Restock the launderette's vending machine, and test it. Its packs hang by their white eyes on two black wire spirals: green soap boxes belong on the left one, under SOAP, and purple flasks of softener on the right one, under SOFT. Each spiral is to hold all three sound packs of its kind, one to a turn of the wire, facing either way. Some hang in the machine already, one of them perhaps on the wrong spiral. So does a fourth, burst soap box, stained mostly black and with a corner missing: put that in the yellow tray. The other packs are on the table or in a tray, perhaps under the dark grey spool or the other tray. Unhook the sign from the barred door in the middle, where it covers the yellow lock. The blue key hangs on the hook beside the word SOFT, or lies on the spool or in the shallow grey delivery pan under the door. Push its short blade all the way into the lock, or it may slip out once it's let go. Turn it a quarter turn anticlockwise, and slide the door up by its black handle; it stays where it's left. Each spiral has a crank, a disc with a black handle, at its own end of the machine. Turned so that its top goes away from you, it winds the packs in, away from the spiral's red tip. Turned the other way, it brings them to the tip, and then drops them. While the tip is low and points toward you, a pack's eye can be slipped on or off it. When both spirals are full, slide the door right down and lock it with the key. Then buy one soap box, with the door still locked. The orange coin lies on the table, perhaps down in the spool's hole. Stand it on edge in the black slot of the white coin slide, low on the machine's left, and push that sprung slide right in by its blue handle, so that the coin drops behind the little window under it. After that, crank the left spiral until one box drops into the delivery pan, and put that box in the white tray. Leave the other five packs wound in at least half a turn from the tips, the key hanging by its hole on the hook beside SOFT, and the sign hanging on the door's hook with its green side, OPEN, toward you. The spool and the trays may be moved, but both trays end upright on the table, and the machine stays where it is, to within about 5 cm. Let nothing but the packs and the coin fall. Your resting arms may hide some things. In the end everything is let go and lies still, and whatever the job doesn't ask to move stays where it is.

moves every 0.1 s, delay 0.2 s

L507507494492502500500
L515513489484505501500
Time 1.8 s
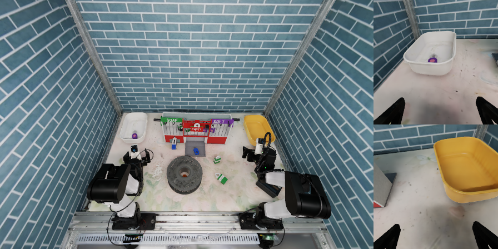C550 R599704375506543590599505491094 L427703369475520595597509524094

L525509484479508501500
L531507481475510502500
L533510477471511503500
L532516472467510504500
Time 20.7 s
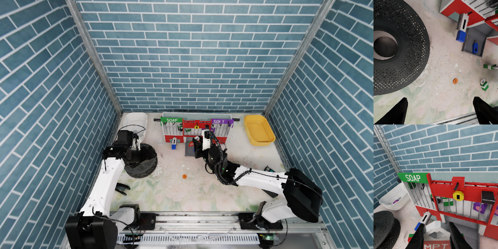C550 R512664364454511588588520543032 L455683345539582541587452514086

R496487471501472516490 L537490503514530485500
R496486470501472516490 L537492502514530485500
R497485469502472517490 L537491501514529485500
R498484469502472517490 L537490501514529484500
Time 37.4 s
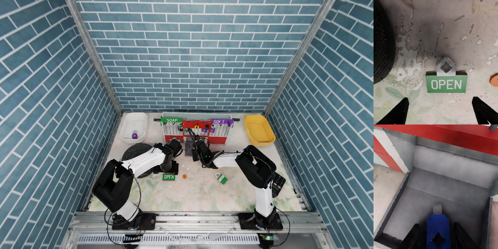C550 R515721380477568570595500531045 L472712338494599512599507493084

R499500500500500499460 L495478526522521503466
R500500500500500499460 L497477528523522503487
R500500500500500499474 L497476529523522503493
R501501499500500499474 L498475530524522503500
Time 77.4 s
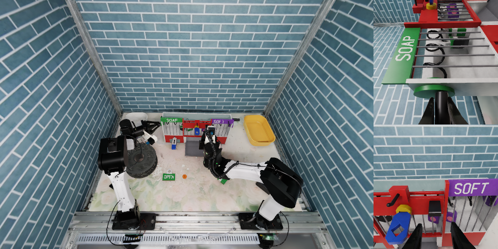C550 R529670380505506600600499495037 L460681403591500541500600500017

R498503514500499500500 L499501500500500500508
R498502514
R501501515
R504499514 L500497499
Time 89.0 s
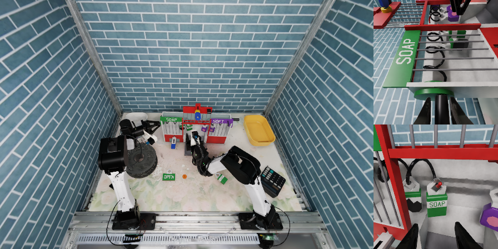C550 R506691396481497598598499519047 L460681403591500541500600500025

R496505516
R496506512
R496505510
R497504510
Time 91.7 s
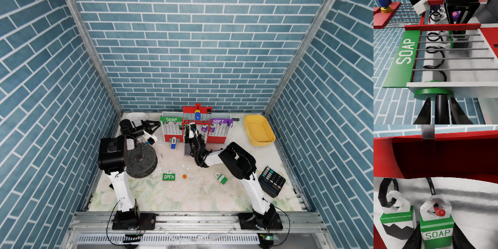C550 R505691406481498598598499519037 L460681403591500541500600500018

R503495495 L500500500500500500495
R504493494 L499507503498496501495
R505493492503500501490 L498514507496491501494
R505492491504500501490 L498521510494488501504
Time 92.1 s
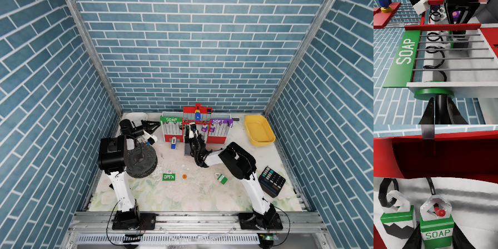C550 R505691406481498598598499519037 L460681403591500541500600500017

R506491491504500500490 L497527514493484501500
R505491492503500500490 L497523517493483501500
R503492493 L497518518494483501500
R502491493 L496511518496487501500
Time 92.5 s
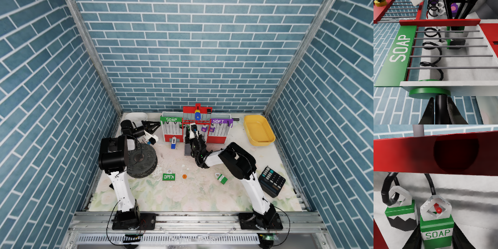C550 R506691405481496598598500519037 L460683405588501548500600498017

R502491493 L495506517498489501500
R502492493 L495502516499491501500
R502492495 L496500515500492501500
R501491497 L496498516501491501500
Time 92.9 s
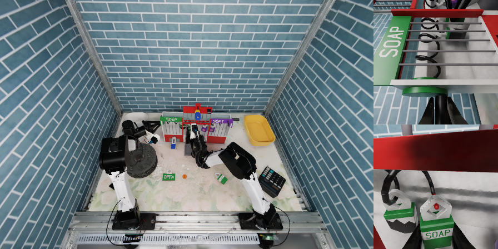C550 R507691404481496598598499519037 L460684407586502551500600497017

R500491498 L497496517502491501500
R499491499 L496495518502491501500
R499492499 L495497514502492501500
R499494499 L495499510502494501500
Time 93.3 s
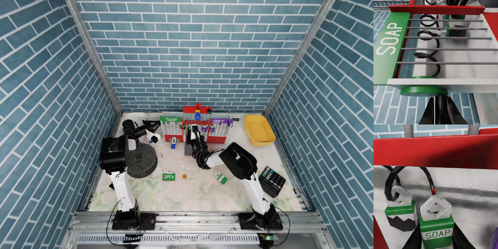C550 R507691404481496598598498519037 L460684408585502552500600496017

R499497500 L496498509503495501500
L497499509503495501500
L497498509502495501500
L497498509503495501500
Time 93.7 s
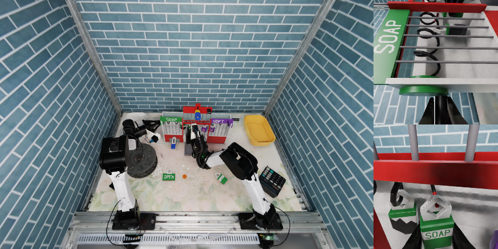C550 R507690403481495598598498519037 L460684408585502552500600495017

L497499509502495501500
L497498509503495501500
L497499508502495501500
L497498508502495501500
L497499506502496501500
L497499504502497500500
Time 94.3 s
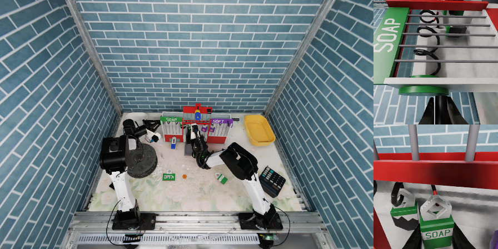C550 R507690403481495598598498519037 L460684409584502554500600496017

L497500503
L497500501
L497500500
L498500500
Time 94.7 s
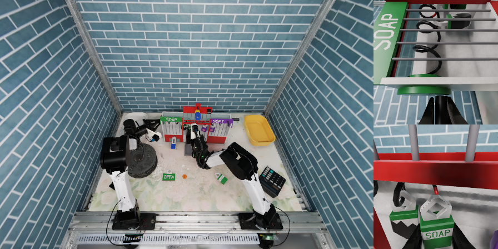C550 R507690403481495598598498519037 L460683410583502556500600497017

L498500500
L498500500
L498500500
L498500500
hold
L498500500
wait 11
R503498489500501501490
R507494478501502501490
R510496463499501500490
R511496454498500498490
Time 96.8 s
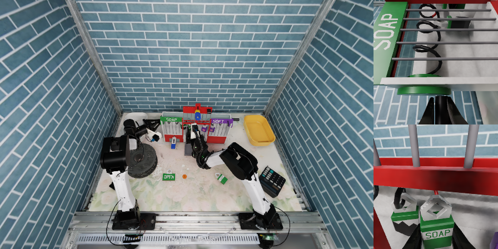C550 R507689402481494598598499518036 L460683410583502556500600497017

R512495453497500498490
R513500458491498494490
R515508462485497490490
R515515469480496487490 L499487507503499500500
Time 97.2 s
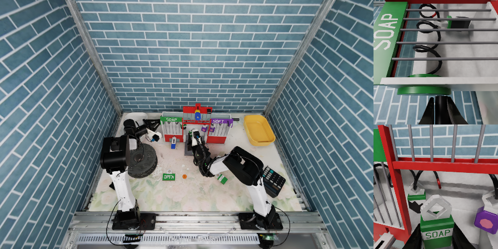C550 R508687388479497598598497521036 L460683410583502556500600497017

R513523473477495485490 L499473514507499500500
R510532479479495486490 L499471515507499500500
R510541477476494483490 L499467511508501500500
R511545474473492482490 L499468504508504500500
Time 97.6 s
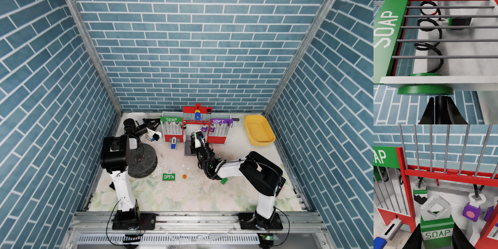C550 R512683381476512596597494525036 L460680413583500556500600501017

R513542470471491481490 L499471498506507500500
R514537468471491481490 L499470493506510501500
R515538467470491481490 L500472487505514501500
R514537467469491481490 L500474482505517501500
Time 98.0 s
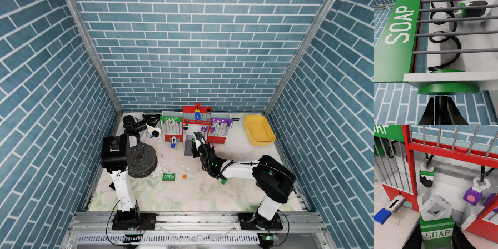C550 R513689374471536589593487535036 L460675414585497553500600504017

R515535466469491481490 L500479478503518501500
R516532465469491482490 L500484475502518502500
R519531464469492482490 L500496473500516502500
R521530463468492482490 L500506471498515501500
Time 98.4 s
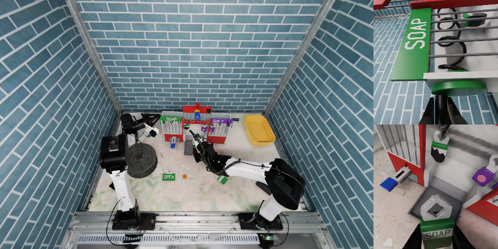C550 R514693368470557577587484546036 L460673411589497545501600505017

R522528462469492482490 L500513470497513501500
R523526462469492482490 L500520468495511501500
R524527461469492481490 L500527471493508501500
R525529461469492480490 L500532474490506500500
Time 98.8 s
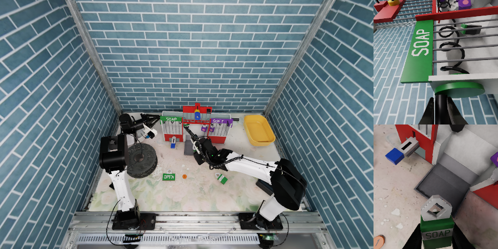C550 R516696361472576559582487556036 L460673408591496541500600509017

R525533460469492478490 L500536482488502500500
R527534459468491478490 L500539488487499499500
R528532459468491478490 L500533495488497499500
R528528459468491479490 L500524501490496499500
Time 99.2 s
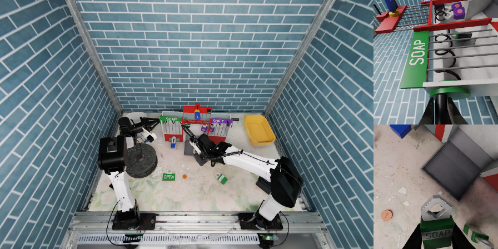C550 R517698355478589540576490564036 L460677403592498540499600507017

R526528462470491480490 L501514499493500499500
R523530463471491481490 L501509497494503499500
R521537469476493484490 L501508497494503499500
R520539474482496487490 L501509497494502500500
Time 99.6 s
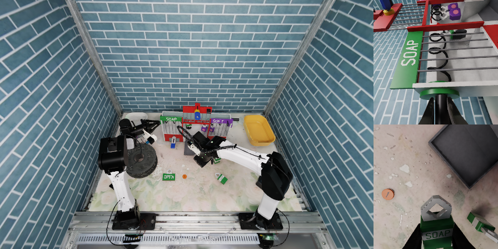C550 R519703350487597520569494572036 L460679403591498541499600505017

R519538479486498490490 L501509498494502500500
R518535481489499491490 L501508497494502499500
R518535482489499492490 L501507497495502499500
R518531482489499492490 L500507497495502499500
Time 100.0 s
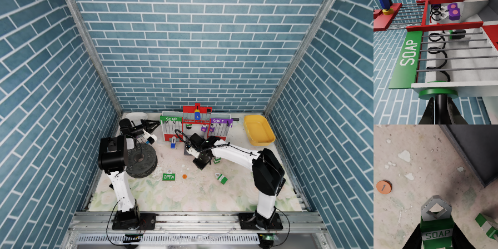C550 R519710348491599513567496574036 L460680404591499541499600504017

R519528482489499492490 L501507497495502499500
R521527481489499491490 L501507497495502499500
R522528479489500490490 L501507497496502499500
R524530478488500490490 L501506497496502499500
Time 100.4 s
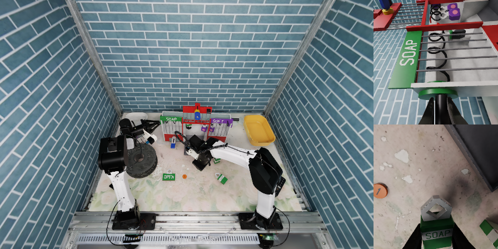C550 R518712349490599513566497575036 L460680404591499541499600504017

R524530478488500490490 L501506497496502499500
R523527478488500490490 L501506497496502500500
R522524479489500490490 L501506497496502500500
R522521479489500491490 L501506497496502500500
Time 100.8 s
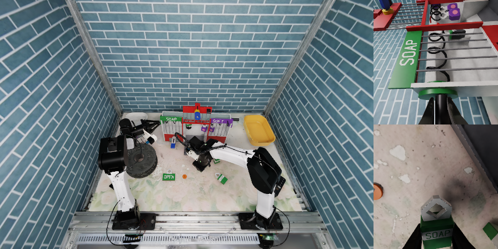C550 R519715348491599512566497575036 L460680404591499541499600503017

R522520479489500491490 L501504497497502499500
R522520479489500491490 L501504496498502499500
R522520479489500491490 L501503496498502499500
R520517481490500491490 L501503496498502499500
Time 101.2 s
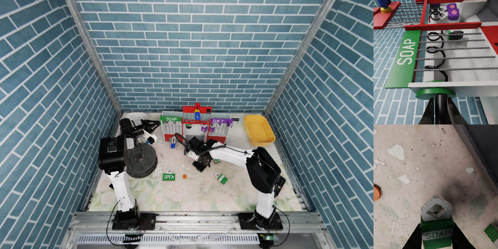C550 R520717347493599510566497575036 L460680404591500541499600502017

R516511485492500493490 L501503496498502500500
R510503490495499496490 L501503496
R506500494497499498490 L501503496
R503499497 L501503496
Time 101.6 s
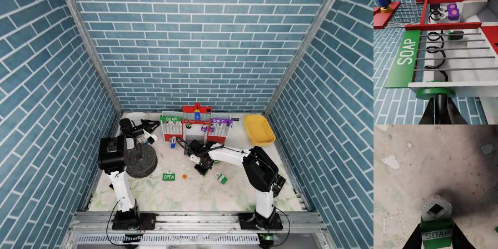C550 R524721344498600504566498575036 L460680404591500541500600502017

L500503497
L501503497
L501503497
R499499502 L501503496
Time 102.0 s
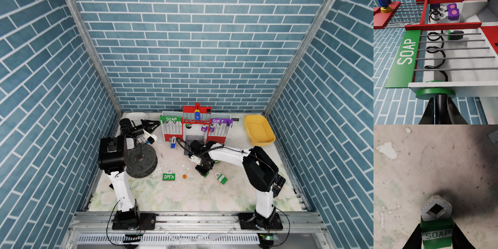C550 R525721342500600502566499575036 L460680404591500541500600502017

L500503497
R499499501 L500503497
L501503497
R499499501 L501503496
L501503496
L501503496
L501503497
L501503497
L501503496
L501503496
L500503497
L501503497
R499499501501501500514 L501503496498502500514
R499499501501501500514 L501503496498502500508
R499499501501500500513 L501503496
L509501495500504500500
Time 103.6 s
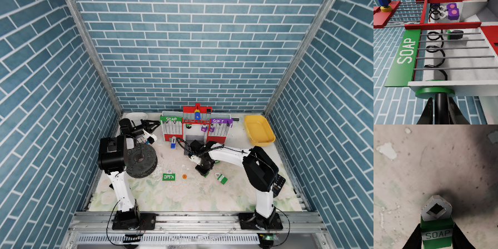C550 R525721343499600502566499575049 L457681404590500543500600500028

L512500495501504500500
L510499496501504500500
L509499496501504500500
L507497500502503500500
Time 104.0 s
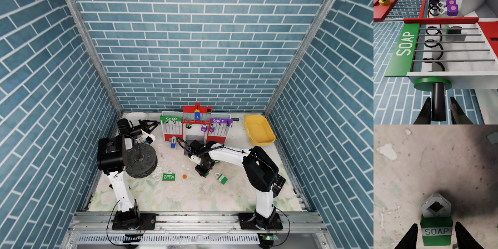C550 R524721343499600502566499575049 L457681404590501543500600499025

L502495505
L499495506
L499495506
R502486499500501499500 L499495505
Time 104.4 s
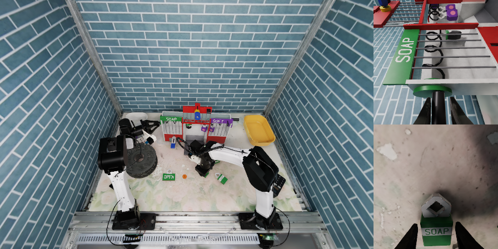C550 R524721343499600502566499575049 L459682404592500540500600500025

R504472497499501499500 L498495504
R500459504504502502500 L498495504
R494451512509503505500 L499495504
R494459512509503505500 L499495503
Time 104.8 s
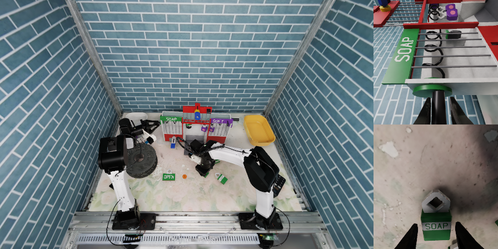C550 R525716343499600502566499575049 L459681404592500540500600500025

R494473515512504507500 L499497502
R494484517515506508500
R492488521520508511500
R489489525523509513500
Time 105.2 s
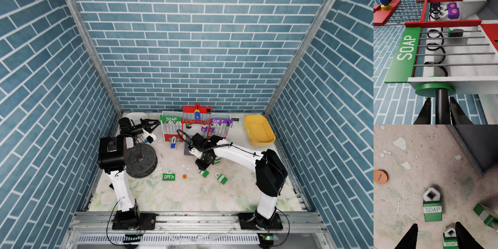C550 R523705347492599514569495572049 L458680405592500540500600501025

R485487529525509515500
R481484532526509516500
R481482533526509517500
R481480532527510517500
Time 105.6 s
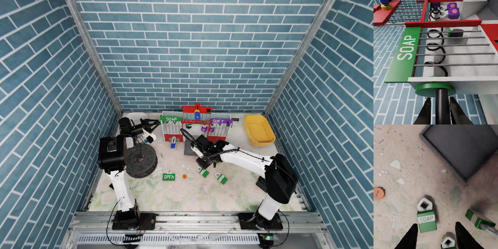C550 R522703352484593534575489565049 L458680405592500540500600500025

R482479532527510517500
R482477532527510518500
R482474533528510519500
R483472532528510519500
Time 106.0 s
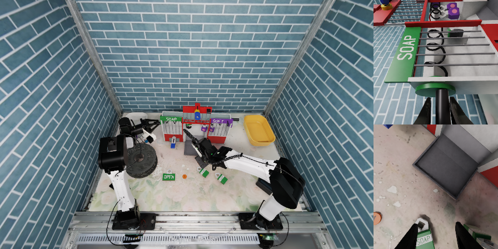C550 R519701359477579557582485555049 L458680405592500540500600501025

R483469532529510520500
R483467531529511520500
R484466531530511521500
R485466530529511521500
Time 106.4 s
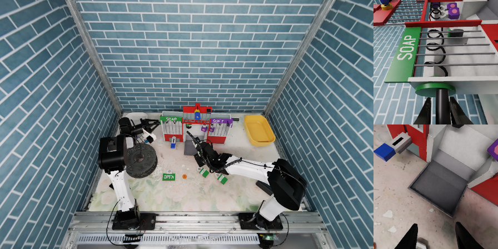C550 R517699365473564572587484546049 L458680405592500540500600501025

R486470529529511521500
R488474528528511520500
R489474526528510519500
R491472524528510520500
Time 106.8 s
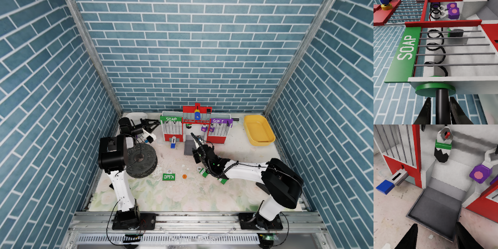C550 R514694372472541587593488535049 L458680405592500540500600501025

R491470522528510520500
R492471520528509519500
R491477524525508516500
R491481527521506514500
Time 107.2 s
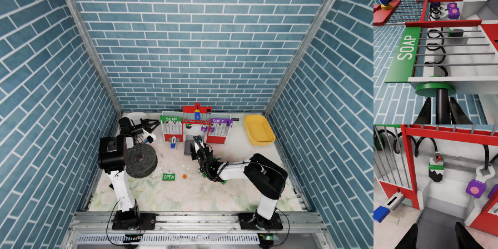C550 R511692378476519595596493526049 L458680405592500540500600501025

R490479528519505512500
R493478526515503511500
R498481523511503508500
R500486519508502506500
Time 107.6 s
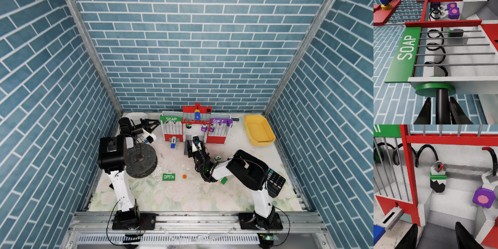C550 R507693384478504598598496522049 L458680405592500540500600501025

R498491516506501505500
R497495513505501504500
R496497512504500503500
R496497512504500503500
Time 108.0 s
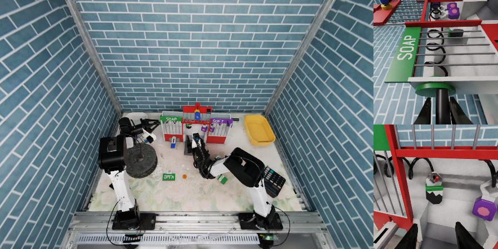C550 R508691389481501598598498519049 L458680405592500540500600501025

R497497513503500503500
R497497511503500502500
R497498508503499502500
R497499506503499501500
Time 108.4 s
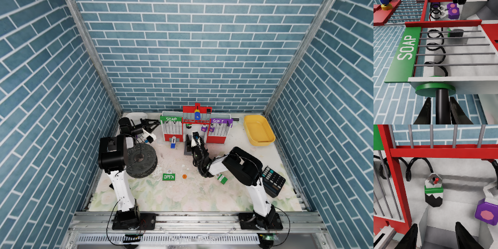C550 R508691391482500598598499518049 L458680405592500540500600501025

R497500505
R498499505
R498498505503499502500
R498497504502500502500
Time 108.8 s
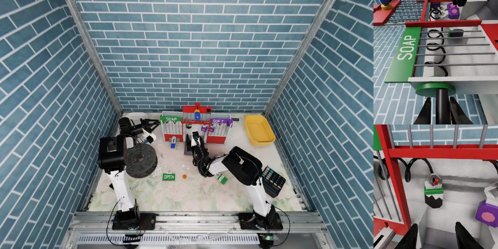C550 R507692392481500598598498519049 L458680405592500540500600501025

R499495502502500503500
R499494501502500503500
R499496500
hold
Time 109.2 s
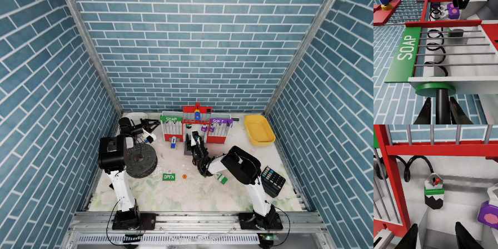C550 R507691393481499598598499519049 L458680405592500540500600501025

hold
hold
hold
R497503508499500499500
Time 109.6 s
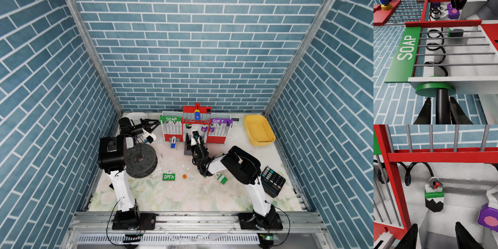C550 R507690393481497598598499519049 L458680405592500540500600501025

R494505517
R493505523
R496508523498500497500
R497510518497500496500
R497509514497500496500
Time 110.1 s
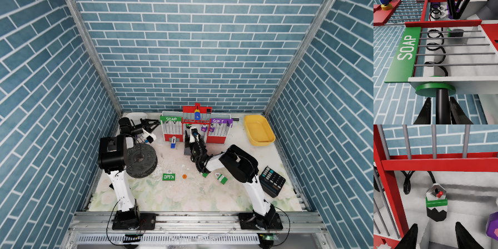C550 R505689399482495598598501518049 L458680405592500540500600501025

R496508512497500496500
R497508510497500497500
R498508508497500497500
R499508508497500497500
